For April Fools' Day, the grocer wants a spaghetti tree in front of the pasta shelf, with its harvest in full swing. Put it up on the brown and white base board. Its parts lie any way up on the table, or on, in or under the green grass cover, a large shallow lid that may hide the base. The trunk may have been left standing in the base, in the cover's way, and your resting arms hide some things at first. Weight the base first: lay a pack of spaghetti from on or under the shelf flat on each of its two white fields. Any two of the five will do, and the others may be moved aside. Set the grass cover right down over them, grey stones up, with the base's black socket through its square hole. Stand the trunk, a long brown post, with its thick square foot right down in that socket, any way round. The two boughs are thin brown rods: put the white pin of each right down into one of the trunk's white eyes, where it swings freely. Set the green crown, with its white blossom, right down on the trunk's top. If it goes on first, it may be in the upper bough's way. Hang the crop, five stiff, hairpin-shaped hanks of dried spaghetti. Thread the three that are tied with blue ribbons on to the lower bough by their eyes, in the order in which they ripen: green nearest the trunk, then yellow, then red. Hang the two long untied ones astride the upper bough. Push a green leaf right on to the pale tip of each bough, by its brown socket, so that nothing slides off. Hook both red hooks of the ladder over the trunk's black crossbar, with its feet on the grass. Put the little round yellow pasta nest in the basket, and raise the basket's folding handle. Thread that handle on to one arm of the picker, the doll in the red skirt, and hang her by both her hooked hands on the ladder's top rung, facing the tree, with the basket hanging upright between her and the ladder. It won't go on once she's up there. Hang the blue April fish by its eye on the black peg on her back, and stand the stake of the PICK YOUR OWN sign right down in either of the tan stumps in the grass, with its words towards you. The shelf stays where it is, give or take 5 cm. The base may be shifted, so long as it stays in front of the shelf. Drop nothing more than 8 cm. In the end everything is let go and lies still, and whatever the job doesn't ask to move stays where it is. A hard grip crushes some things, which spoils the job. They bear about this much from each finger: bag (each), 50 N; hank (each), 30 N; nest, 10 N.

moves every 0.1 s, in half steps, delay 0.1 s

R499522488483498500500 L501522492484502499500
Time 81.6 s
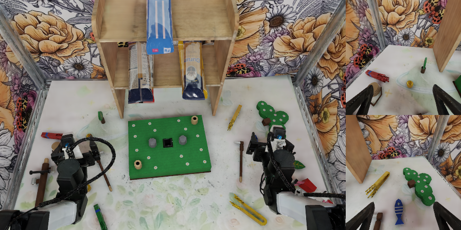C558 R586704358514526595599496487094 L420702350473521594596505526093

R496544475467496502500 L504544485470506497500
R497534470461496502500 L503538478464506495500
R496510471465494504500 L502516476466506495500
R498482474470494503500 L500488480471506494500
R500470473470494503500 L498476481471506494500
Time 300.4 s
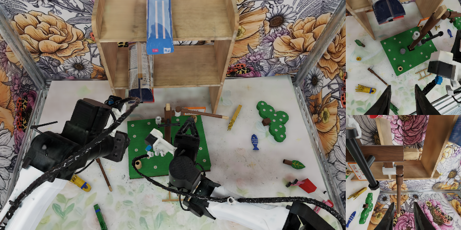C558 R514663346516498599500400498030 L467661329527583549594489468035

R499520468496500495500 L446582511471460502500
R502520479 L460566507477468502500
R503522488 L460564507478470501500
R506524495496502495500 L458566507478468501500
R508524497496502495500 L459560506481470502500
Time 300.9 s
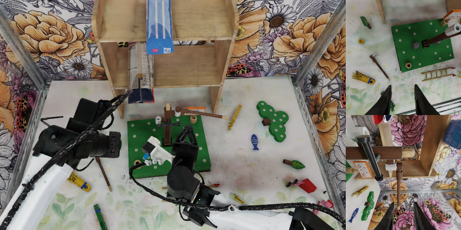C558 R513663341515498599500400498030 L459674332517590540599486490034

R508524497496500495500 L459568506477470502500
R506522498496500495500 L458570507477468502500
R504516499 L461562504478470501500
R502508499 L457568502477470502500
R502506499 L457570502477468502500
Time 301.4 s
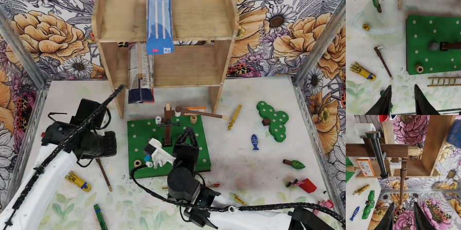C558 R514665341516499599499400499030 L452687335510595531599486510034

R502506499 L460562500477472502500
L459570498475470504500
L458574497472468503500
L460564493475472504500
L458564491474474505500
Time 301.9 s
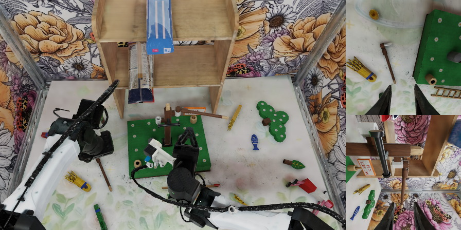C558 R514666341516500599498400500030 L446700338506598520595489528034

L463556488475476504500
L466552488478478504500
L474538485481484504500
L477532482482486503500
L478528481482486503500
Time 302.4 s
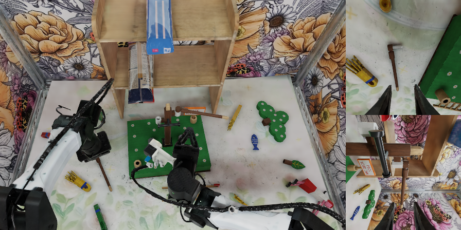C558 R514666341516500599498400500030 L441709339503599511591492540034

L477530480481486504500
L479528478481488504500
L482520479482490503500
L483516480485492504500
L483516480484492502500
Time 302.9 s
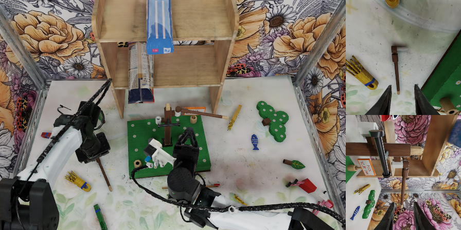C558 R514666341516500599498400500030 L438713339503600507589495545034

L483518480484494502500
L484516479484494502500
L488508481487496502500
L493502480488496501500
L493500480488496501500
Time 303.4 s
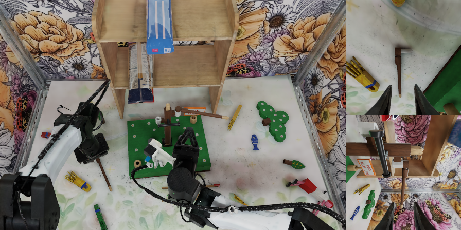C558 R514666341516500599498400500030 L437716339502600504588496547034

L493500480488496501500
L493500480488496501500
L494500482490498503500
L496498485491498502500
L497498490
L498500494
L498500497
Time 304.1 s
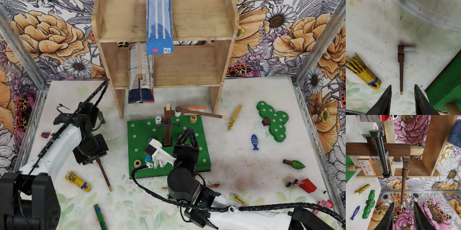C558 R514666341516500599498400500030 L436716338502600500588498548034

hold
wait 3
L501520514509502498500
L503538528516502495500
L504540525515502496500
L502544513510502497500
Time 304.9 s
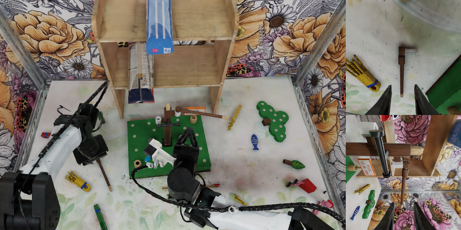C558 R514666341516500599498400500030 L436718338502600501587498549034

L504542505506502498500
L503542498
L500540497
L503534500
L503530500
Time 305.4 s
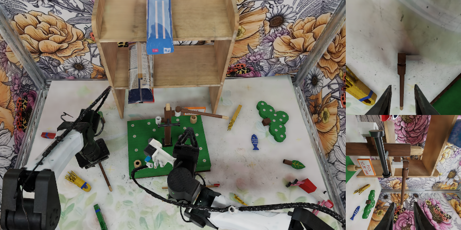C558 R514666341516500599498400500030 L436725338502600503587497549034

L503524500
L502524496499502498500
L501522492
L502526486494502499500
L502524483494502499500
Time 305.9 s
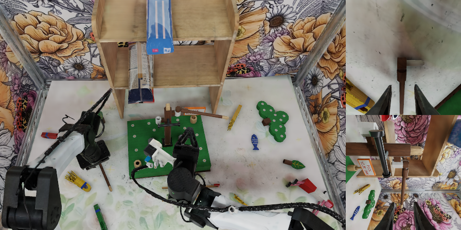C558 R514666341516500599498400500030 L435728338502600503587497549034

L503520488
L503514490
L502512493499502498494
L502510493499502498494
L502510493499502498489
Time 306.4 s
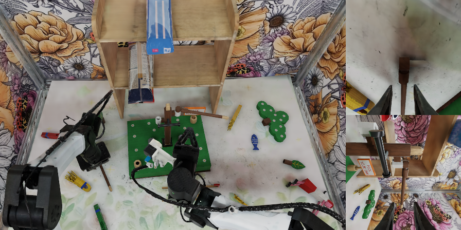C558 R514666341516500599498400500030 L435730338502600502587498549030

L502510493499502498489
L502508493499502498489
L503506498499502498489
L504502499499502498491
L503502500499502498493
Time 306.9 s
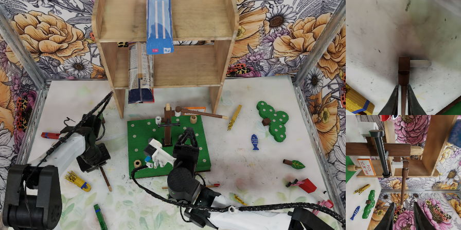C558 R514666341516500599498400500030 L435731337502600501587498549011

L503500500500502500495
L503500500502502499495
L503500500500502500495
L503500500500502500504
hold
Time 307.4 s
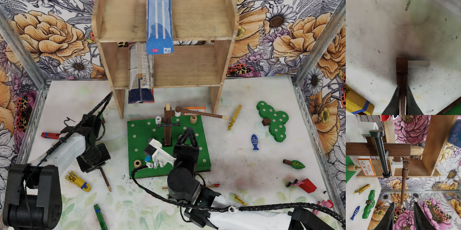C558 R514666341516500599498400500030 L435731337502600501587498549008

hold
hold
R488504504498494507500
R479508508494486515500
R468512511488480521500 L495476486494502502500
R462510513486476528500 L488454474489502506500
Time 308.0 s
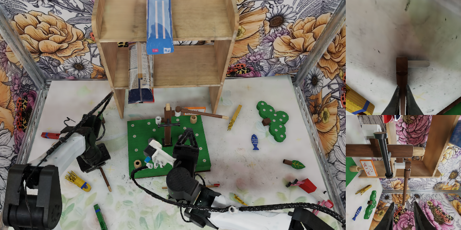C558 R513667341513502599500400502030 L435731337502600501588498548008

R457498512485474536500 L489430486497506512500
R457490512484474545500 L492408503507510520500
R462486513477476550500 L497400510519516528500
R467484510474478552500 L506398508524522535500
R474486505471482552500 L510406503524526539500
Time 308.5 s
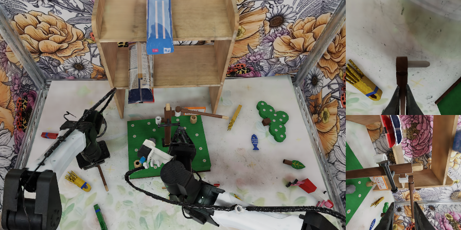C558 R506667342497512599520403513030 L436722336495600501591504541008

R476492498468484551500 L508410501526528541500
R481498494464488549500 L507412502527528542500
R486498491462490549500 L506410505530528543500
R492498486460494550500 L505410504530528543500
R496496481459496548500 L505410504528528544500
